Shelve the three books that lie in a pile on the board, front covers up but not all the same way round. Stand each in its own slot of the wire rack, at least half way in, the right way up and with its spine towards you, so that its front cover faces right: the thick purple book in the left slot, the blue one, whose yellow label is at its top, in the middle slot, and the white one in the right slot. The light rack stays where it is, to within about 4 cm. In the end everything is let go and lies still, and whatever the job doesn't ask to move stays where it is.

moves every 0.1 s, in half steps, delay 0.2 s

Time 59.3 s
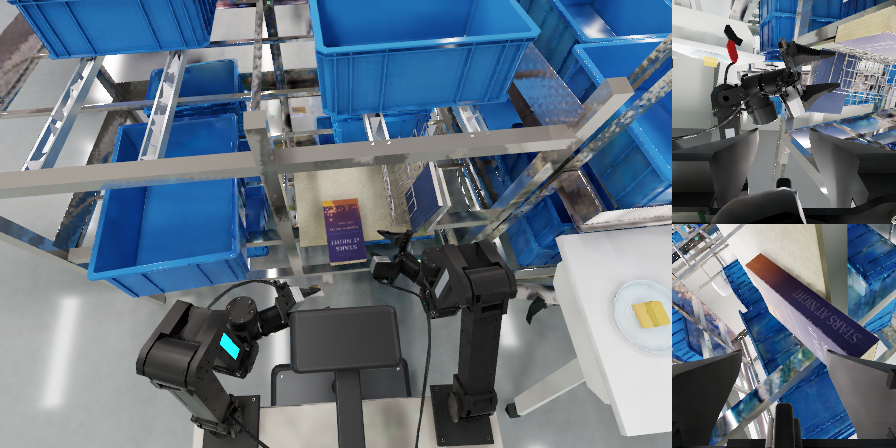C568 R527737335431530565478578441066 L494716294590517541456515589047

R505492504553472488500
R505494504553474488500
R503498503551474486500
R505498504547478488500
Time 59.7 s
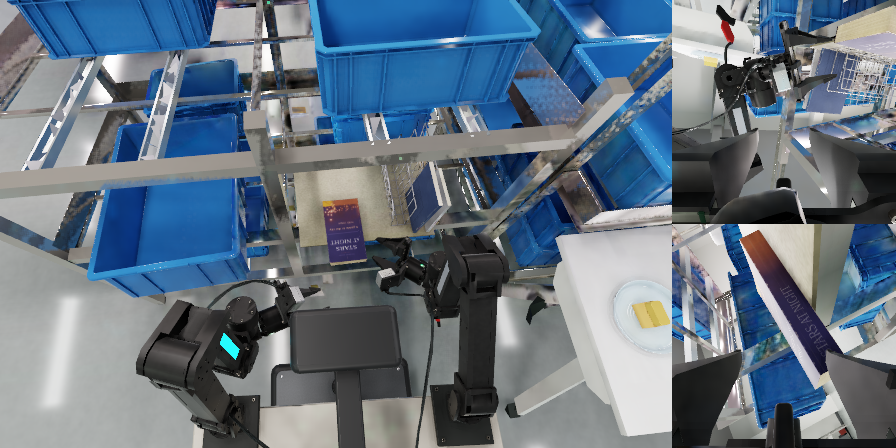C568 R528742333420521556493590457066 L494716294590517541456515589047

R503490508540484490500
R503488508536488492500
R504488511532492493500
R506490511529494494500
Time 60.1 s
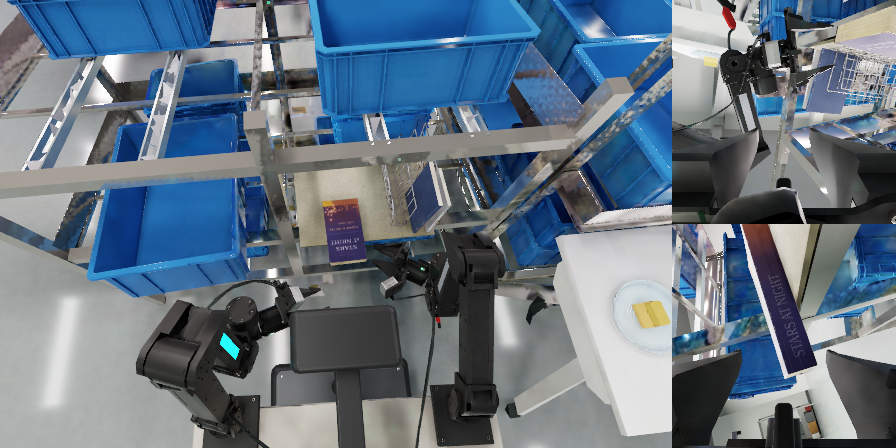C568 R527746331413516546504596473066 L494716294590517541456515589047

R505488512529494494500
R507484514526494494500
R504484514525494495500
R505488512525494495500
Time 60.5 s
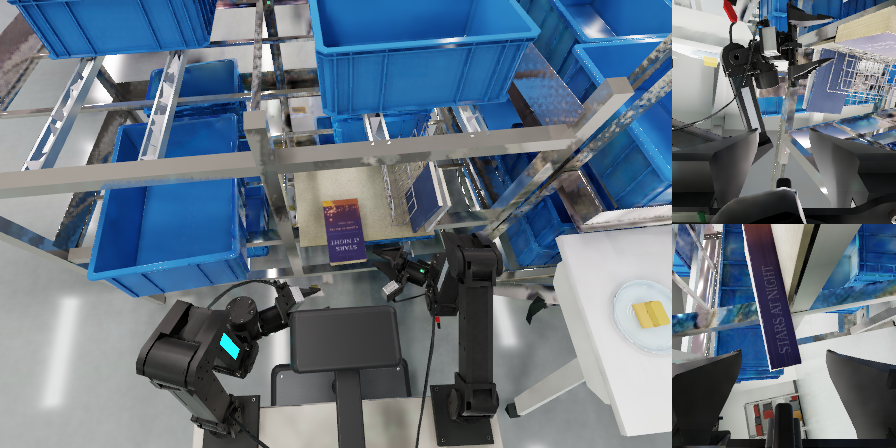C568 R527749329410515542508598482066 L494716294590517541456515589047

R507486514522498495500
R507482517518502497500
R507478519517504499500
R506476518517504499500
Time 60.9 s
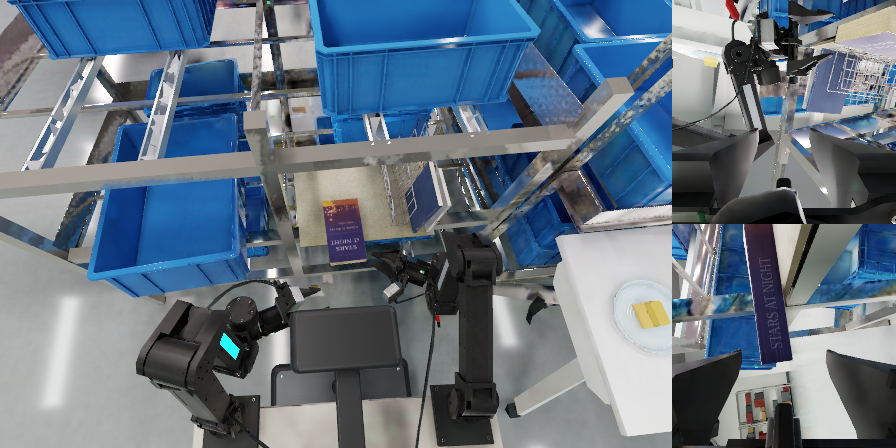C568 R526750328409514538510599488066 L494716294590517541456515589047

R507476519515504497500
R507476519514504499500
R505482515511504499500
R504488511507502498500
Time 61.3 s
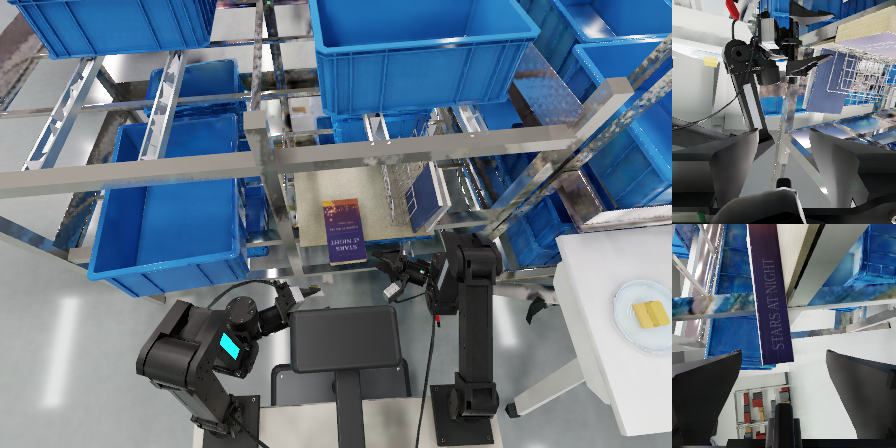C568 R527749329409513539510599491066 L494716294590517541456515589047

R502494507
R502498504
hold
hold
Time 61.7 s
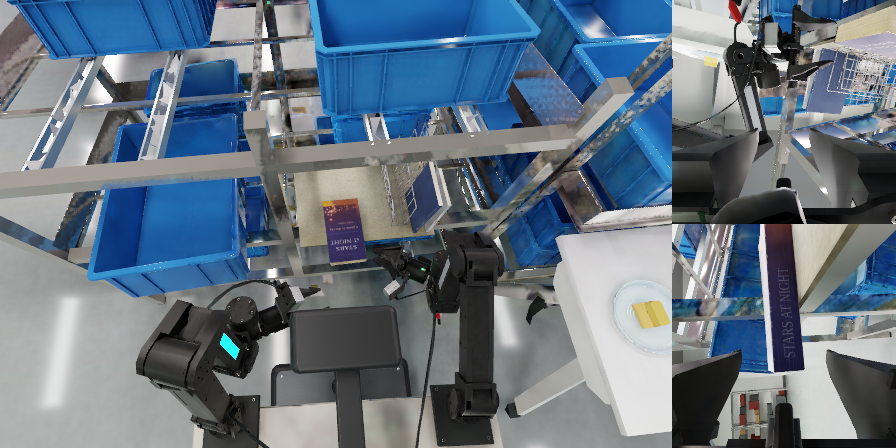C568 R527747331409512540511599495066 L494716294590517541456515589047

R478502505
R457502507
R442502506
R444504507
R455502509
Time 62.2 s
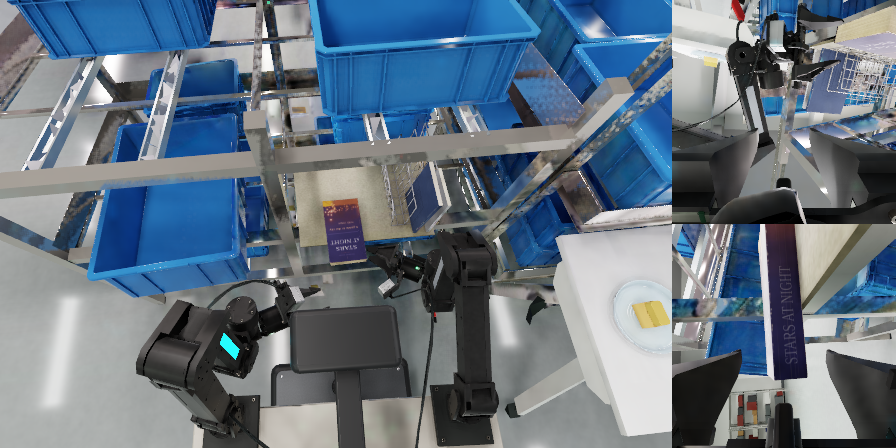C568 R522748332409512540511599495066 L494716294590517541456515589047

R465502507499500502500
R482500503
R493496499
R497492500499500502460
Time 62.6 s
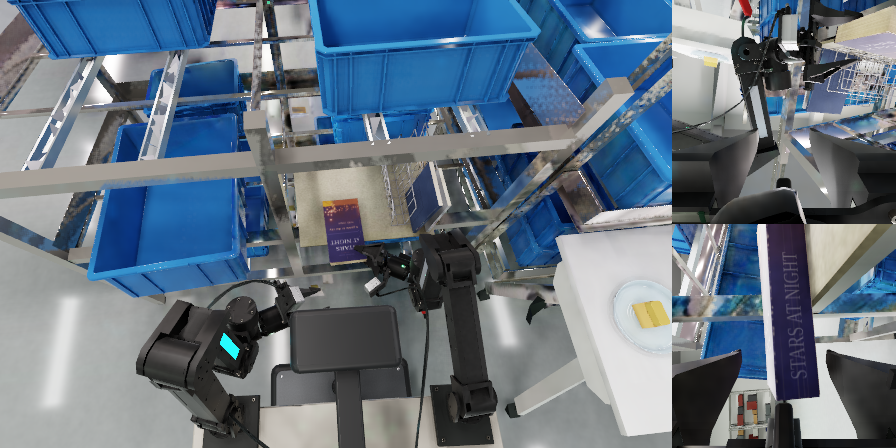C568 R514748333409512540511599495066 L494716294590517541456515589047

R497488500499498502460
R496488502500498500460
R496486499502498501468
R495480496502498501471
